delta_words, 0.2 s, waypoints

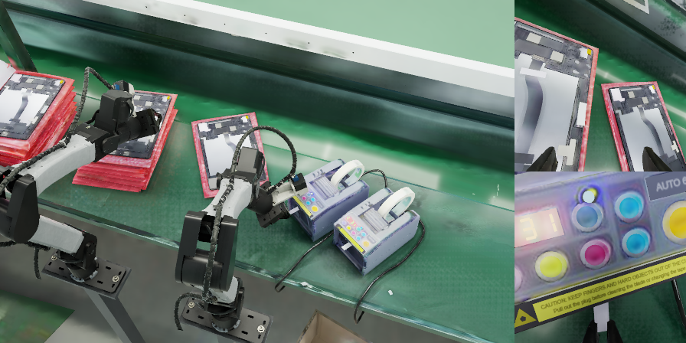R 54 1110 671, 60 79 15, 30 -5 -95, 9. L -303 1018 903, 27 59 76, 93 -37 -4, 65. Camera 1203, -1 81 59, 100 1 0

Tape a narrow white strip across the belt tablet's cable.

R left 9 down 4 near 8 tipnear 1 ccw 1 tipleft 3 close 3 L right 0 open 1
